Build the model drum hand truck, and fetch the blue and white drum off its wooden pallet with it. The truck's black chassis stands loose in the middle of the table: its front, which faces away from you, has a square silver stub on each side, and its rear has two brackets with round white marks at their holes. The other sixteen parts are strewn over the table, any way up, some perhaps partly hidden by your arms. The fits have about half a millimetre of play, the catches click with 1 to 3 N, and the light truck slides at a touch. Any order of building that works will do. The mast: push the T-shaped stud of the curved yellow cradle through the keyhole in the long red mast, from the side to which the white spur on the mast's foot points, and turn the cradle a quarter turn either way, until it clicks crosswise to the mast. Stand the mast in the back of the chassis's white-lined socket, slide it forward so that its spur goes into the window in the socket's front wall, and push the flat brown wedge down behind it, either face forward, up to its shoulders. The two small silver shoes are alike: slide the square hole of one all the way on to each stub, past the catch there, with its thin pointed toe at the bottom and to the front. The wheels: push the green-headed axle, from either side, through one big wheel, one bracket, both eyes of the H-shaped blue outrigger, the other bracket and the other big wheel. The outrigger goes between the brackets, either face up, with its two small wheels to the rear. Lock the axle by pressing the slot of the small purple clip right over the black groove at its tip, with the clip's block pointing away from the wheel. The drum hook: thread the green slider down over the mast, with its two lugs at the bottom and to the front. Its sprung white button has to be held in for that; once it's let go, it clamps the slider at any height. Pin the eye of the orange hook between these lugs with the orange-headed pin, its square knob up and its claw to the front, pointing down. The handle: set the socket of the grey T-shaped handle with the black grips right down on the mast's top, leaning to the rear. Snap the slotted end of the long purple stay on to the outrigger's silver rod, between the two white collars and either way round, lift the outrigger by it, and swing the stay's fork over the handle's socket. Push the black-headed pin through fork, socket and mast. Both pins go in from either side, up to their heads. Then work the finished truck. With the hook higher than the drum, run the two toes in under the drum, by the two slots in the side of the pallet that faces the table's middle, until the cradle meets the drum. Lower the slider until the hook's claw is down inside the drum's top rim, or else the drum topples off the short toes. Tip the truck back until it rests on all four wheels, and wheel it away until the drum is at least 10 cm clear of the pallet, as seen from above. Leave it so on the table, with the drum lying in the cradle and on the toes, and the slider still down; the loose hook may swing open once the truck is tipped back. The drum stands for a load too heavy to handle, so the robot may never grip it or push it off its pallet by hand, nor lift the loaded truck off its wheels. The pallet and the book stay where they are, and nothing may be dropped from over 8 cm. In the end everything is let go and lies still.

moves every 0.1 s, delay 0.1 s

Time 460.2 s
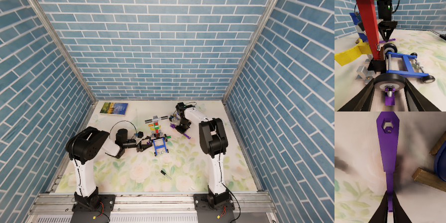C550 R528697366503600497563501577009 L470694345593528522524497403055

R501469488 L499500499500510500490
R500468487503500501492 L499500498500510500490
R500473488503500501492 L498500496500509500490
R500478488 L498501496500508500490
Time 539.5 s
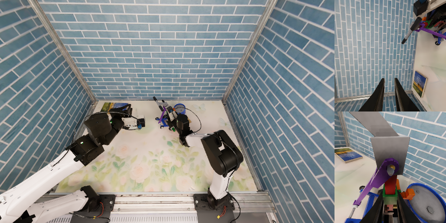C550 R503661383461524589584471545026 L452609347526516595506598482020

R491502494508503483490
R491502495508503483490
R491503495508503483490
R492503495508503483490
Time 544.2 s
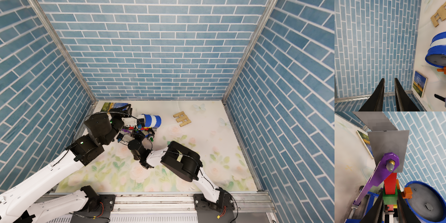C550 R450668355475515596554420527026 L452609347526516595506598482020

R500497500
R500497499
R500496499
R500496499
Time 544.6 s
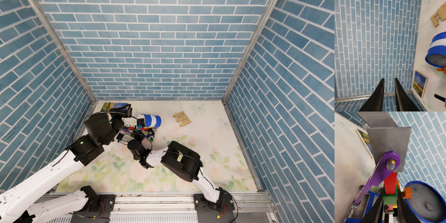C550 R450668355475516596553420527026 L452609347526516595506598482020

R500496499
R500496500
R499496500
R499496500
R500496500
R499496500
R500496500
R500496500
R500496500
R500496500
R500497500
R500496500
R500497500
R500497500
R500497500
R500497500
R500497500
R499497499501500501509
R498497498
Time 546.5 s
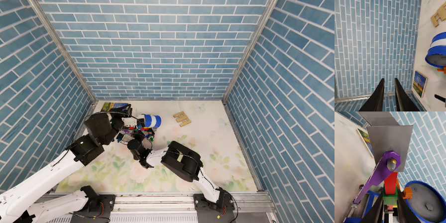C550 R450668355475516596553420527026 L452609347526516595506598482020

R499498499500500501514
R501499501
hold
R501509501499501498496
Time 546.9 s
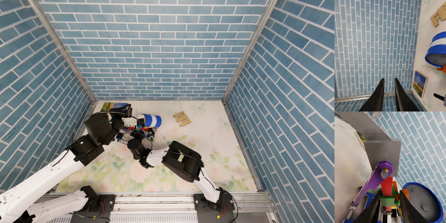C550 R450664355475513596556421526038 L452609347526516595506598482020

R501514501498501496500
R501516501498501496500
R501516501498501496500
R501517501498501496500
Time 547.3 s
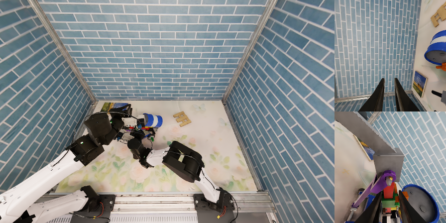C550 R450663355474513596556422526036 L452609347526516595506598482020

R501516501498501496500
R501516498498500496504
R500515495498500496500
R502514490498500496500
R504513484498500496500
R508508476498500496508
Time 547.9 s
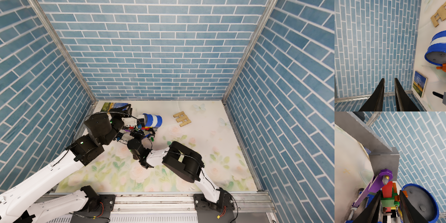C550 R450665353474514596555421526039 L452609347526516595506598482020

R510499472498500498508
R509490478
R508483482500502502510
R509486486500502502510
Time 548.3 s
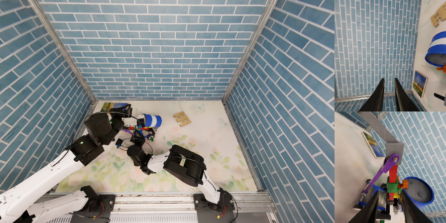C550 R451664346473515595553420528051 L452609347526516595506598482020

R510492485499502500505
R509495486
R507496488
R507496491
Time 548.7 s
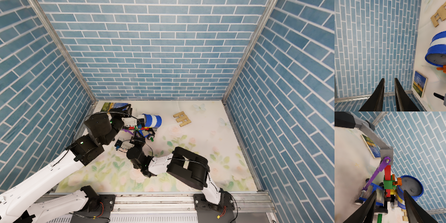C550 R452662342474515595553420527056 L452609347526516595506598482020

R507497492499501500505
R507497491499501500505
R507496490
R506496491
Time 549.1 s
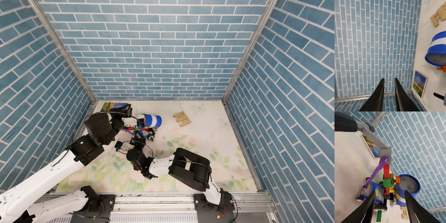C550 R453661340474515595553420527060 L452609347526516595506598482020

R505497494
R505499497
R505501498
R505502498
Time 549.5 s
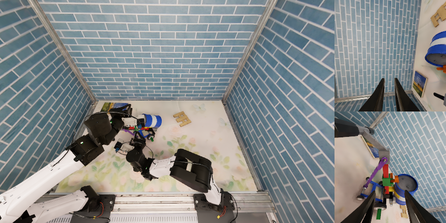C550 R453660339474515595553420527060 L452609347526516595506598482020

R505501497
R504501498
R501499498
hold
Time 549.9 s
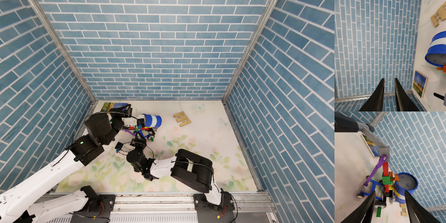C550 R455660338475516595553420527060 L452609347526516595506598482020

hold
hold
hold
hold
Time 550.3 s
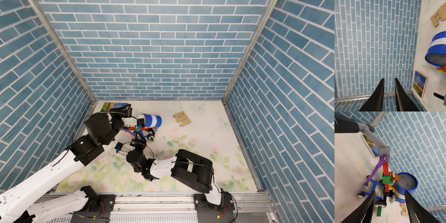C550 R455660338475516595553420527060 L452609347526516595506598482020

hold
hold
hold
hold
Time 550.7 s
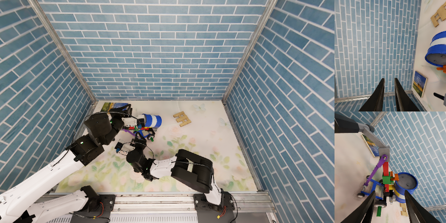C550 R455660338475516595553420527060 L452609347526516595506598482020

hold
hold
hold
hold
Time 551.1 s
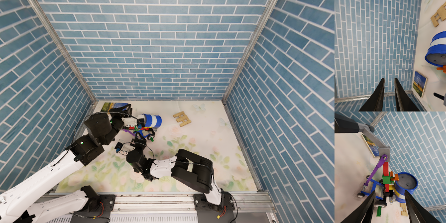C550 R455660338475516595553420527060 L452609347526516595506598482020

hold
hold
hold
hold
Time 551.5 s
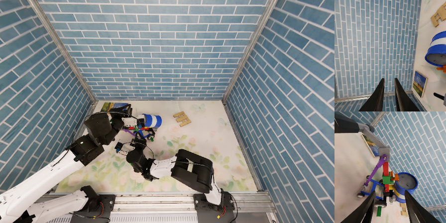C550 R455660338475516595553420527060 L452609347526516595506598482020

done
